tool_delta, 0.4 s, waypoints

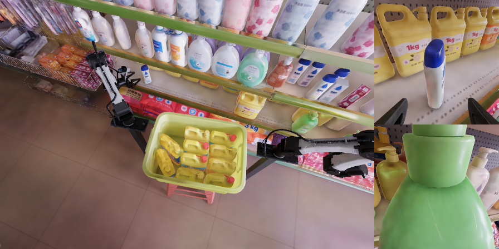R 871 930 343, 59 15 79, 80 -15 -58, 62. L -361 962 885, 79 14 60, 61 -1 -79, 76. Camera 1077, 0 89 46, 100 0 0

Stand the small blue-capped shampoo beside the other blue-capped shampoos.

R484483499505497513460 L500499500500500500501
